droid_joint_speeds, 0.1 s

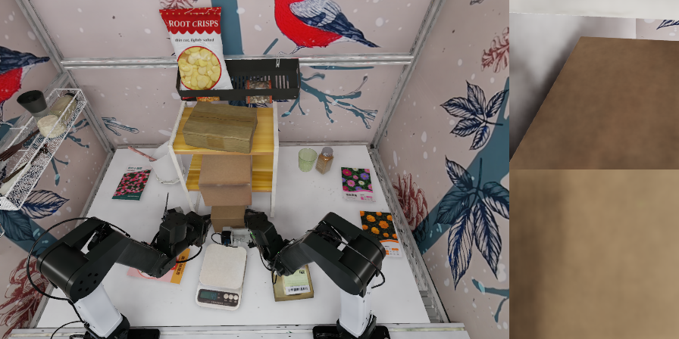R joints 46 106 36 44 19 -71, 349 -33 69, 83 36 -43, 45 3 89, 46. L joints -30 100 25 52 0 -90, 352 95 70, 78 -47 -41, 35 -21 91, 0. Camera -128 -56 876, 65 0 -76, -1 -100 -1

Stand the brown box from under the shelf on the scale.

[0.53, -0.52, -0.25, -0.38, 0.58, 0.32, 0.50, -0.17, -1.01, -0.27, -1.06, -0.08, 0.40, 1.00]
